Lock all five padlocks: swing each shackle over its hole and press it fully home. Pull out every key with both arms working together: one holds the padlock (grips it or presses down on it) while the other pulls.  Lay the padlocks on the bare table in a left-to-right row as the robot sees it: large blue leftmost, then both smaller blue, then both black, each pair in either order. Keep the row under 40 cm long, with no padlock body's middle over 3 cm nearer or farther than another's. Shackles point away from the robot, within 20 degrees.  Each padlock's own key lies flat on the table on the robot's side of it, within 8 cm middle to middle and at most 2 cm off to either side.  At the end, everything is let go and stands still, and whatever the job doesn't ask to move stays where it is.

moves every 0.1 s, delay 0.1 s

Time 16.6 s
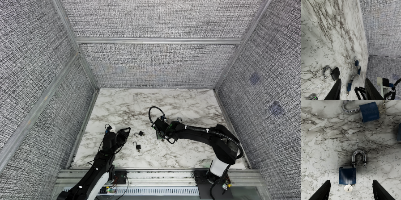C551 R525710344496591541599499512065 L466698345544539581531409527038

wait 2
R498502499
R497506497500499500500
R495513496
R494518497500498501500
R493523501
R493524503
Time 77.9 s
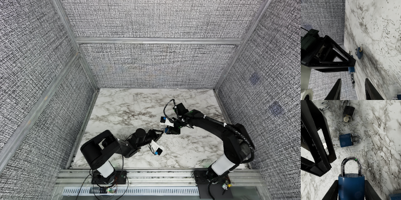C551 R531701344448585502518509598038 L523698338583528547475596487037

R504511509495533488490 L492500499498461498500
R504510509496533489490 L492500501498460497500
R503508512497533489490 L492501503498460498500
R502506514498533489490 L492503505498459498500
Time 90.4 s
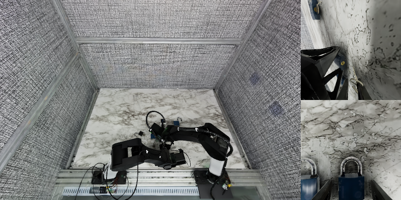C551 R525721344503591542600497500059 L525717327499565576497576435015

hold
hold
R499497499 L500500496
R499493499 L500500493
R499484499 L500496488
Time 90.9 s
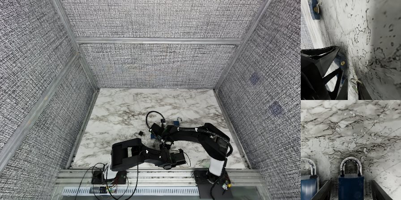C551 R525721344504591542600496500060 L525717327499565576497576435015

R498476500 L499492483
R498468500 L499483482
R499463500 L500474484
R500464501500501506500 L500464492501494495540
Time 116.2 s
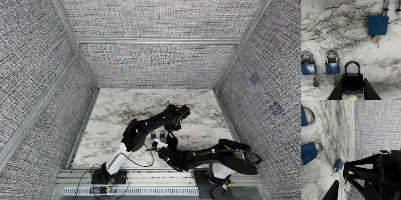C551 R534696337498525597503403525038 L538701349505599512600496499032

R509510500499501494500 L488503502504499508490
R510510500499501494500 L488503502504499508490
R510510500498501494500 L488503502504499508490
R510511500498501494500 L489503502504499507490
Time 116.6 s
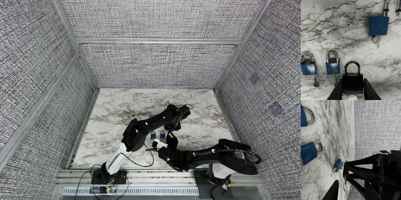C551 R533696337498525597503403525038 L537701349503599513600497499032

R510511500498501494500 L491502502503499506490
R510510500499502494500 L493502501502499504490
R510510500499502494500 L494503501501499503490
R510510500499502494500 L496502501
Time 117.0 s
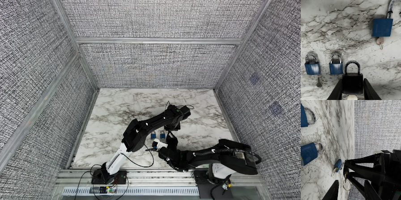C551 R533696337498525597503403526038 L536701349500599516600500499032

R510510500499502495500 L496502501
R510509500499502495500 L496502501
R510509500499502495500 L496502501
R510509500499502495500 L496502501
R510509500499502495500 L497502501
R511509500499502495500 L497502501
R510509500499502495500 L497502500
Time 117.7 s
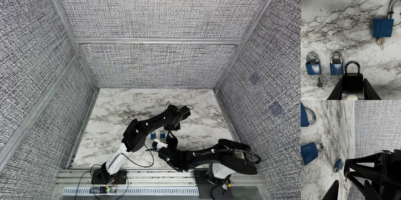C551 R534697337498526597502403526038 L536701349500599516600500499032

R509507500499501495500 L497502500
R507505500499501496500 L497502501
R507505500500501497500 L497502501
R506504500500501497500 L497502500
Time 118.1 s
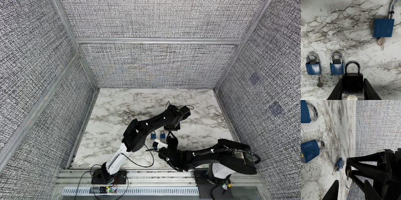C551 R534698337499526596501404526038 L536702349499599516600501499032

R506504500 L497502501
R505503500 L497502500
R505503500 L497502500
R505503500 L497502500
R505503500 L497502500
R505504503 L497502500
R504506507 L497502500
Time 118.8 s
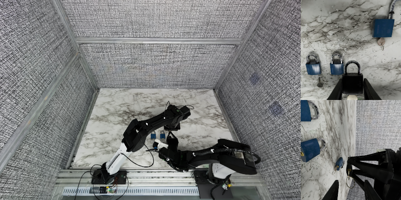C551 R535698337499526596500404526038 L536702349499599516600501500032

R502507512 L498502500
R499507515501500498500 L498502500
R496505513 L498502500
R494503511 L498502500
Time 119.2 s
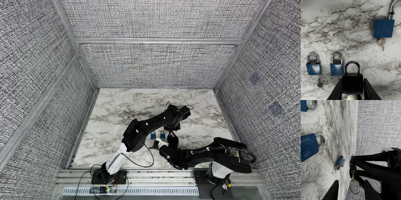C551 R537701341503526596497404526038 L536702349499599516600501500032

R494500507500497502500 L498502500
R494499504500497502500 L498502500
R495499501 L498502499
R496499500 L498502499
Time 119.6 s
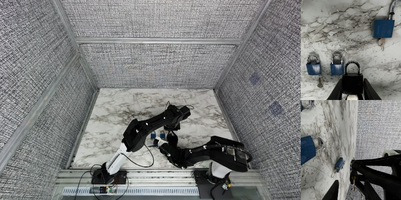C551 R537702343502526597498403526038 L536702349499599516600501500032

R497500500500498500462 L498502499
R497500500500498500462 L499502499
R497500500500499501484 L499501500
R497501500
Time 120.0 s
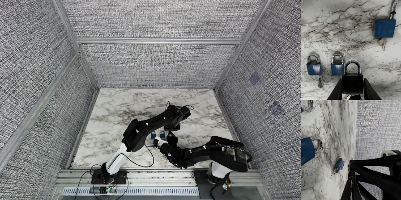C551 R536701343502525597498403525001 L535702349498599516600502500032

R497501500
R497501500
R498500498
R497499496
R498498491
R499496487
R500495482
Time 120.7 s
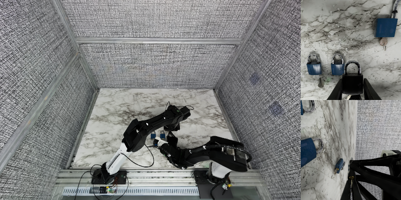C551 R536702342501526597499403526001 L535702349497599515600503499032

R501492481 L501497502
R501491481 L502497503
R501491482 L502497503
R503492486 L502497503
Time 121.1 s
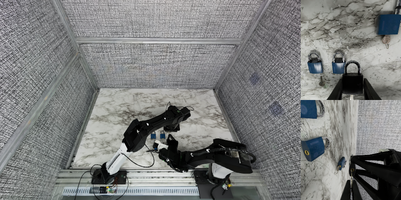C551 R535701336499527596497404527001 L535703348496599515600504499032

R504489491 L503497502
R505490494499503501500 L504499501503500499490
R504491496496502501500 L505501500505500499490
R505496494491502502500 L507505499508500498490
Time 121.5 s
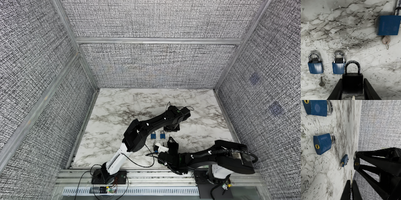C551 R536702333500529596496404529001 L535703349496599516600504499032

R506503492485501502500 L509509495511500498490
R508510489481501501500 L513507492513500497490
R509514487478500501500 L517499494516500495490
R510516486477500501500 L519494498518500493490
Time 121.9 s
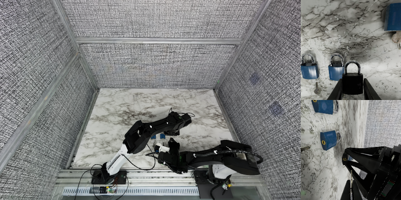C551 R538703331501541591498409541001 L535711345491597522600509498032

R511517487476500501500 L518494501518499493490
R507516489479501501500 L514496503516499493490
R504515490482500501500 L512498504514498493490
R500513492488500501500 L509497505510498494490
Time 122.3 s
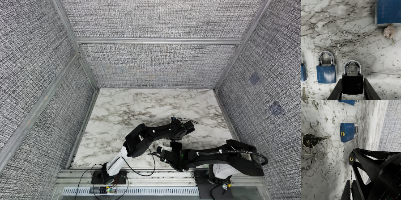C551 R541709328502558581498419558001 L538715343493594534600509498032

R499512494493500501500 L508495506508498494490
R498511496496500501500 L508495506506499494490
R499512498 L505498504505500495490
R500510498 L504499503503500496490
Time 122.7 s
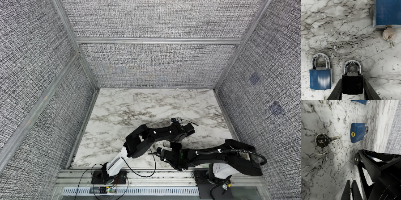C551 R541712327501564577499423564001 L539718343494592538600507499032

R501510498 L504499503503500496490
R501510499 L505499503503500496490
R501509499 L504499502503500497490
R501507499 L503499502502500498490
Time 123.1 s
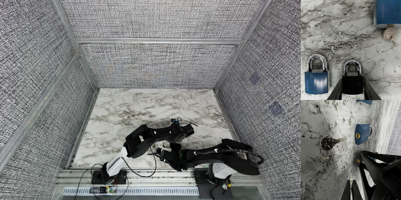C551 R541715327501564577499423564001 L540719344495592539600505500032

R501506499 L503499502502500498490
R501505499 L502499501
R502504499 L502499501
R503503498 L501499501
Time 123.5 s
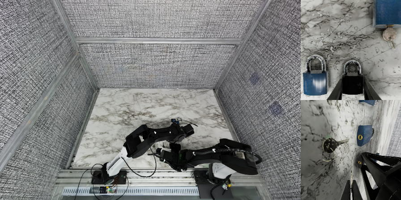C551 R541716327501564577500423564001 L540720344496592540600504500032

R503503498
R503503498
R503502498
R503502498
R503502499 L501498501
